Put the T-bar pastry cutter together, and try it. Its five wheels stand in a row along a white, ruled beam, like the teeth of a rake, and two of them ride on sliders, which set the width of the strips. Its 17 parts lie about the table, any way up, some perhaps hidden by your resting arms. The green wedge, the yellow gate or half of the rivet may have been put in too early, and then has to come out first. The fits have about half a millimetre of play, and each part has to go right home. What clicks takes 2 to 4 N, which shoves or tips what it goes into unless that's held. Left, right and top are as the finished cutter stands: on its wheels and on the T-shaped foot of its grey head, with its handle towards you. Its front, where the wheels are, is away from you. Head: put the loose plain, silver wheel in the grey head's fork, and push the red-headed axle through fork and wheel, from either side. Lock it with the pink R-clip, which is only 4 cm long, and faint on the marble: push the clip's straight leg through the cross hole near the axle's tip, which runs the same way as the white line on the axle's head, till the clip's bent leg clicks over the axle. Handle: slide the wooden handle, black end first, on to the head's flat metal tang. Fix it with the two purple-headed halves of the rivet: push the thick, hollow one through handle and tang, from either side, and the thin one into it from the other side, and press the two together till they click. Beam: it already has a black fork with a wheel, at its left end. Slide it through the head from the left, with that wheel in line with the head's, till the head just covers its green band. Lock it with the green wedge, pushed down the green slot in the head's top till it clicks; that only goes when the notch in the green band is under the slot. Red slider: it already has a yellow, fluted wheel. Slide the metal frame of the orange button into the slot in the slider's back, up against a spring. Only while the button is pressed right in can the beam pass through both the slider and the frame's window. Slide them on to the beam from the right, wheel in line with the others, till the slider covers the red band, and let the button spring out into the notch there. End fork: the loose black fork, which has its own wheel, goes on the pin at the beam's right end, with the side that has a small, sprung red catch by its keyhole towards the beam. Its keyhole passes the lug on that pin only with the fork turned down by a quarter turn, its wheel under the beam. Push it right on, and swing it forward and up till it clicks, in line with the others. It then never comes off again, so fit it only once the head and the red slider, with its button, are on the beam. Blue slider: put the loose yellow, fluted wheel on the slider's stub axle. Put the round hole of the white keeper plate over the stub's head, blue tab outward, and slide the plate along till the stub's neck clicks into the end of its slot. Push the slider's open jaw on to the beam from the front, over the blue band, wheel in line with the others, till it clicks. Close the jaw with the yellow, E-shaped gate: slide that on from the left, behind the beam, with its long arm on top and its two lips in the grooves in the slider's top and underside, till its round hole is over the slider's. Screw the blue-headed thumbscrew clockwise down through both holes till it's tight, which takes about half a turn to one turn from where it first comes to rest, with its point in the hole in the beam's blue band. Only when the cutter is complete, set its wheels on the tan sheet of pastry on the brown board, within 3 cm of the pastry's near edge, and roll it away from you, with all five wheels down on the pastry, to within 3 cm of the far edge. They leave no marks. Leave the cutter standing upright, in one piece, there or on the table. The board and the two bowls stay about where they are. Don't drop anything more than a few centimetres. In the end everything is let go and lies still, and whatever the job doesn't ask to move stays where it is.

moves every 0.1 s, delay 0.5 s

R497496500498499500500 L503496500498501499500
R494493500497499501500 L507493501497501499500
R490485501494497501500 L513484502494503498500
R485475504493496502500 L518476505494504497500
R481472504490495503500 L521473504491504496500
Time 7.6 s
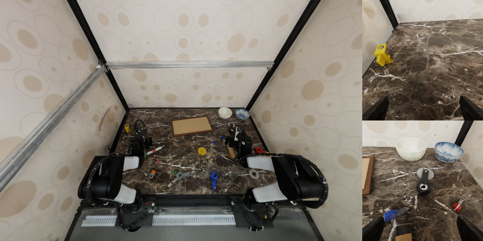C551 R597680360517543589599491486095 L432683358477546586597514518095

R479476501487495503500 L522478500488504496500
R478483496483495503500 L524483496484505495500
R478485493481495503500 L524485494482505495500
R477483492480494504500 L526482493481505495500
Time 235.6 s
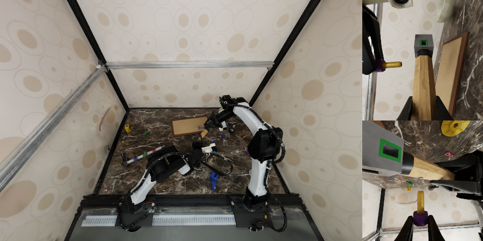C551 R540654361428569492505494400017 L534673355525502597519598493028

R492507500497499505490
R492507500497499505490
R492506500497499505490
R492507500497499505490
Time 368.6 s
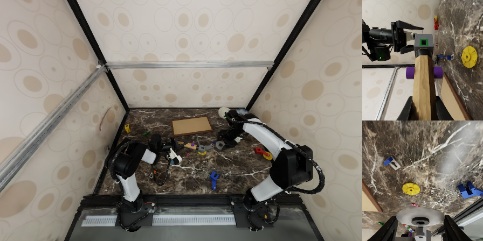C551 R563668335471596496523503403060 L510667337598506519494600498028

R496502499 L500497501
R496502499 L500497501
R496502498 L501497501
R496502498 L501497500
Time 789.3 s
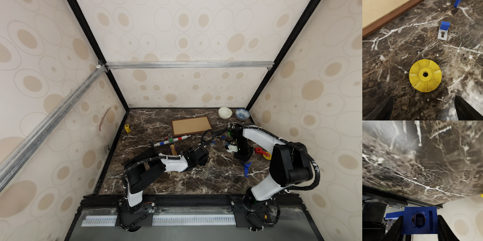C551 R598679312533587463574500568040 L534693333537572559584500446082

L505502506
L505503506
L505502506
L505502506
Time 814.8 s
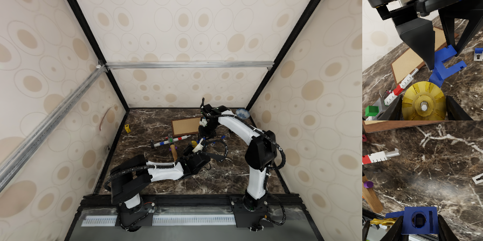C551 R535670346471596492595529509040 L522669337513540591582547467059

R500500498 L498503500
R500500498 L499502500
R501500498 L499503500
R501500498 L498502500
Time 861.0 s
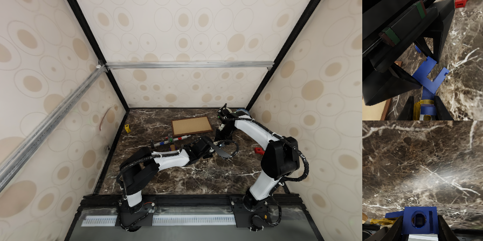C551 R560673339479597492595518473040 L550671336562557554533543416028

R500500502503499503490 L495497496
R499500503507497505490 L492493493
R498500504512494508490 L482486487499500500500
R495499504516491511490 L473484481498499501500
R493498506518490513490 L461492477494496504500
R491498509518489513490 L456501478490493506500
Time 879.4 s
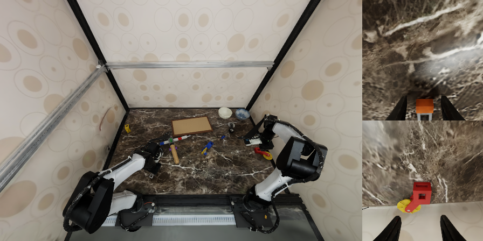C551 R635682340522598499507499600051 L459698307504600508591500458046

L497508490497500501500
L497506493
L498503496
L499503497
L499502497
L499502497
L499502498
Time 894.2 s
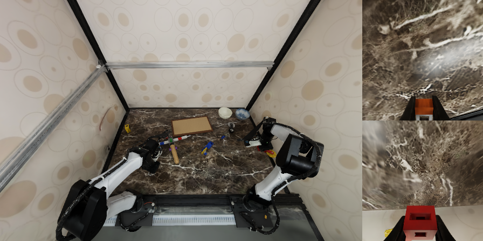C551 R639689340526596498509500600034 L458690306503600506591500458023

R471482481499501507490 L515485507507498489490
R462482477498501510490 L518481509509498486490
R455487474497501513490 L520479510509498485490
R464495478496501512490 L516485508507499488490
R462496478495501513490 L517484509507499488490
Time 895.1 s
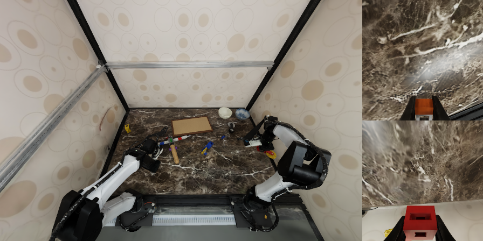C551 R630679334520598499510499599034 L464685308516598514591491459023

R457495479495502516490 L518482511508500486490
R450493478495502518490 L521479512509501484490
R460495481495501515490 L517482511508501487490
R459496481495502515490 L518482510508501486490
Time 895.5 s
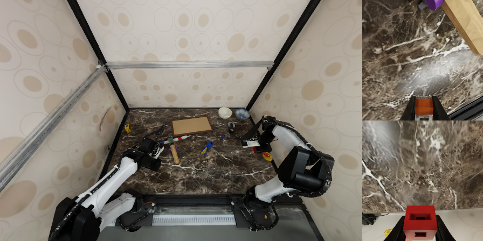C551 R620675330510600497511501599034 L468681310527594520589483458023

R455496480494502517490 L519481511508502486490
R448493479494502519490 L521478512509502484490
R459495482495502516490 L517482510508502487490
R458495482495503516490 L517481510508502486490
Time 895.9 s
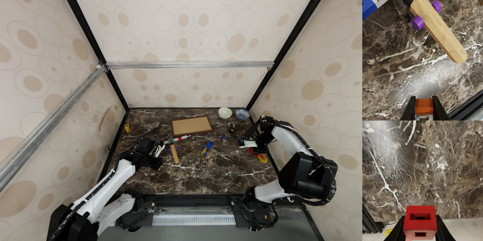C551 R610671326498600497512504599034 L473676311538589525587475456023

R455495482494503518490 L519480510508503485490
R448493481494503520490 L521479511509504483490
R458494484494502517490 L516484509508503487490
R457494485494503518490 L516483509508504487490
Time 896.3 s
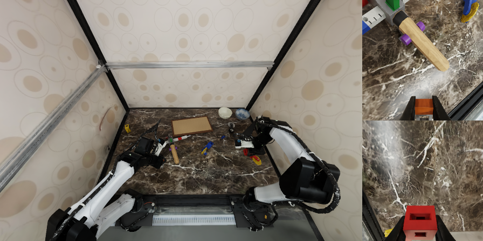C551 R599668323487599495511507599034 L478672314548583529583468454023

R454494485494503519490 L517482509508504486490
R447493484494503521490 L520479510509505484490
R459494486494503517490 L516484508508504487490
R458493488494504518490 L517483508508505486490
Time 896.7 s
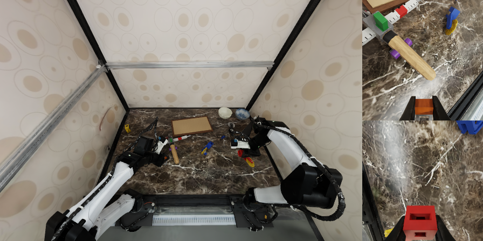C551 R588666319474596494512509599034 L483667316559574532577461449023

R455494489494504520490 L519481509509506485490
R449493488494503522490 L521479509510507484490
R446492491495503523490 L523477510511508483490
R444491495496504524490 L524475510511509483490
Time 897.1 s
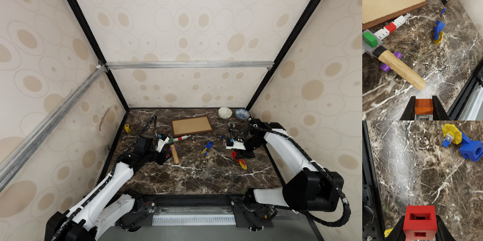C551 R576664316462592492511513599034 L487662318568565534570456445023

R447492496496504524490 L522476510511509484490
R447492498496505525490 L524474509512511483490
R445491500496505526490 L526472507513512482490
R451491501497504524490 L523475505512511484490
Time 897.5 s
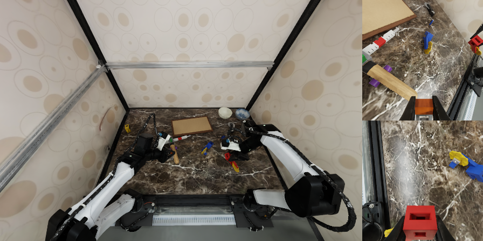C551 R565662312449585489510519598034 L492658320577554534562450439023

R452490503497504524490 L525472505514513483490
R451490505497504525490 L527469506516515482490
R451491505497503525490 L531469506517517481490
R453491506498502525490 L531466505519518481490
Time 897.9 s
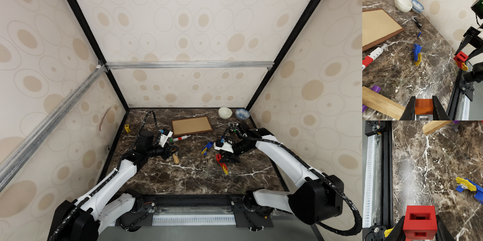C551 R551661310435575488510524597034 L498653324586541531550447432023

R457489509499502524490 L531464503521519481490
R460488509500501523490 L530463502522519481490
R463489509500500522490 L523475497521516484490
R465491509500499521490 L516489491519513487490
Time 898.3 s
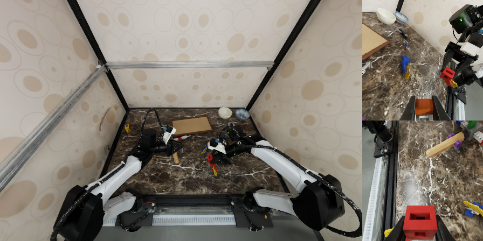C551 R539662309423563488509529595034 L506649327594526523534446423023

R468494509500499520490 L508497488515508490490
R470495509500499519490 L503503487511505493490
R478493506501498516490 L500500490508503495490
R480492507502497515490 L499496494507502496490
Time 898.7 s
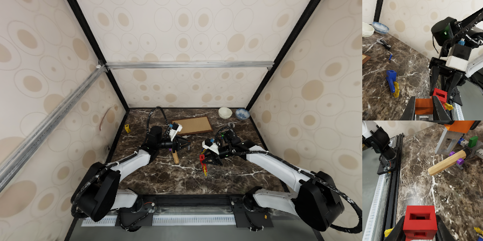C551 R529662311414550491508532594034 L516646329599510509513452414023

R483493506503497514490 L499495496506501497490
R483497504502496512490 L499498496504501498490
R487498500502496510490 L499499496503501498490
R490497500503496509490 L499500496503501499490
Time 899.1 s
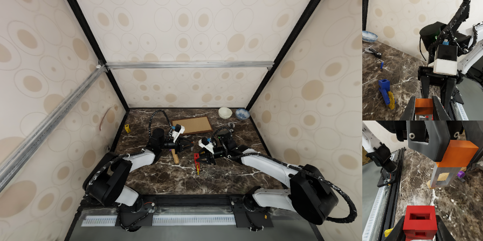C551 R522664314408539493508536593034 L518647326600504504505458409023

R493498500503495509490 L499500496503501499490
R494501501502495508490 L498501496
R495503501502496507490 L499501496
R496502500502496507490 L499501496
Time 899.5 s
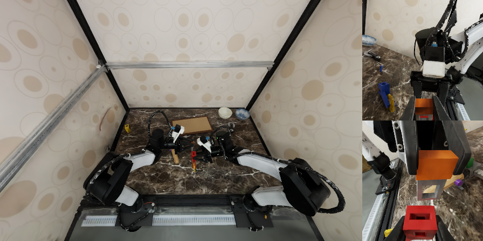C551 R518664317405532494507536593034 L518646326600502503504461408023

R497500498502496506490 L498501497
R498499497502496505490 L498501497
R498499496502496505490 L499501497
R499499496502496504490 L499501497
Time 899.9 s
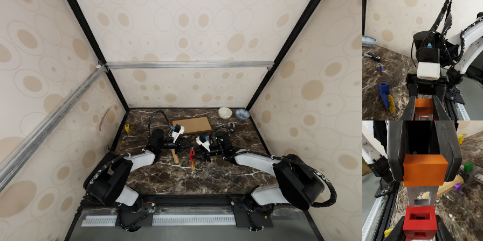C551 R517664318404528494505536593034 L518646326600502503503461408023

R499500496502496504490 L498501497
R499501496502496504490 L498501497
R499501496501497503490 L499501497
R499501496501497503490 L499501497
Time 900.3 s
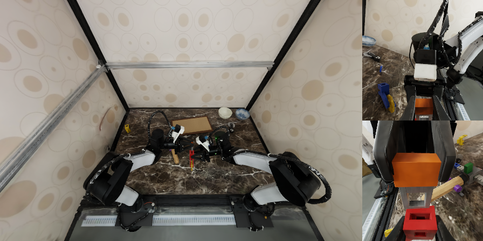C551 R516665319404527493504536593034 L518646326600502503503461408023

R499501496501497503490 L499501497
R499501496502497503490 L498501497
R499501496502497503490 L498501497
R499501496502497503490 L499501497
R499501496502497503490 L499500498
R499501496502497503490 L499500498
R499500497501497503490 L499500498
R499499498501497503490 L499500498
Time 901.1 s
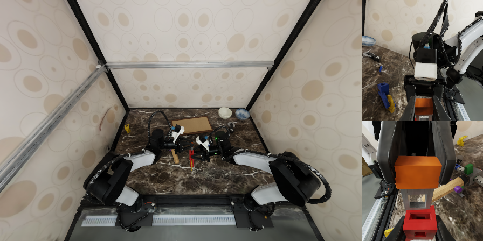C551 R516664319404526493503536593034 L518646326600502503503461408023

R499498499501498502490 L499500498
L499500498
hold
hold
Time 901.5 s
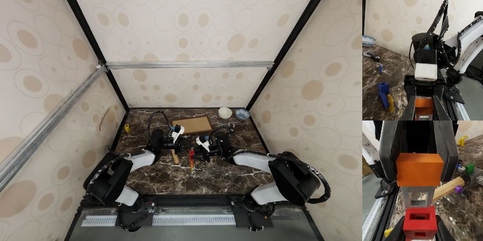C551 R516665318404525492502536593034 L518646326600502503503461408023

hold
hold
hold
hold
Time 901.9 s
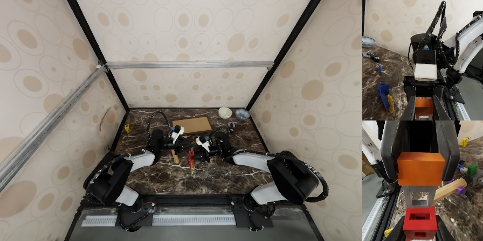C551 R516665318403524491500536593034 L518646325600501502503462408023

L500503500500501499490
L501506499500502499490
L501507500
L501506500500503498490
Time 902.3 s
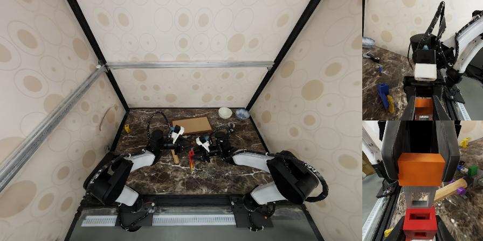C551 R516665317403524491499535594034 L518646325600501502503462407023

L501504499500504498490
L501504499500503498490
hold
L499498500
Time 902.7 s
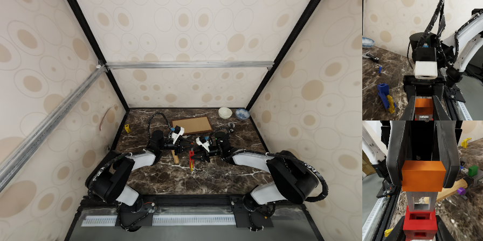C551 R516664317403524490499535594034 L518648325600501501501463407023

L499498501
hold
hold
hold
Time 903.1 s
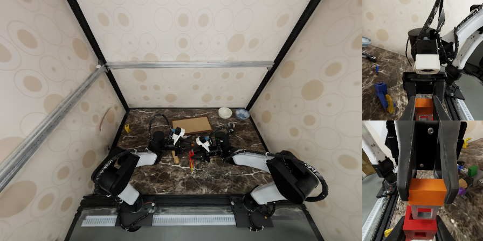C551 R516664318403524491499535594034 L519650325600499498498464407023

hold
hold
L500500500499498502490
L500500499500497505490
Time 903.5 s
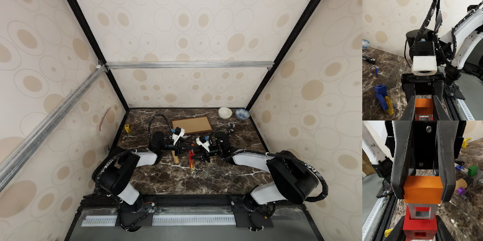C551 R516664318403524491499535594034 L519649324600498497497466406023

L499499499500497504490
L499497500502497503490
L500499501501498502490
hold
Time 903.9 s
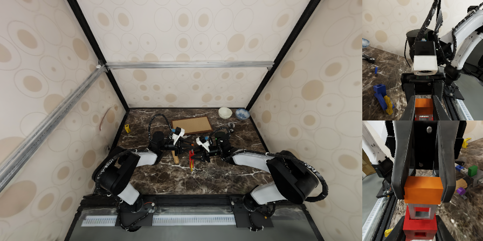C551 R516664318403524491499535594034 L519649324600499497497464407023

L501498501
L501497501
L501496501503498500490
L501496501503498500490
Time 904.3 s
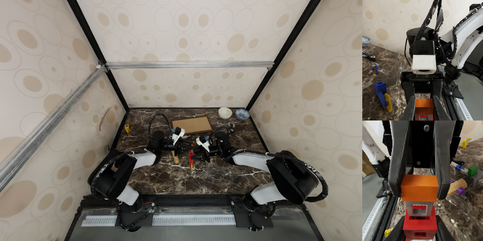C551 R516664318403524491499535594034 L518650324600502498499463407023

L501496501503499500490
L501496501
L501496501
L501496501
